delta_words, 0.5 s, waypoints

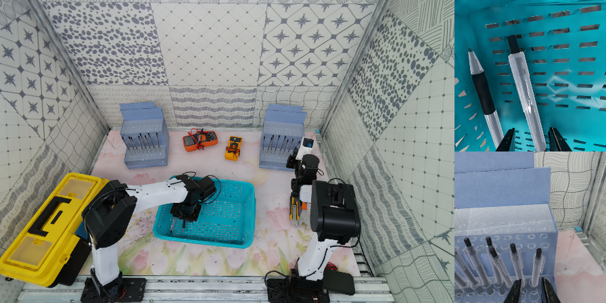R 306 743 613, 11 19 98, 99 6 -12, 18. L -168 863 368, -25 96 9, 94 26 -21, 32. Camera 888, 0 78 63, 100 -1 0

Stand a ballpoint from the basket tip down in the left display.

R right 0 close 1 L left 4 down 6 away 4 tipaway 1 close 32
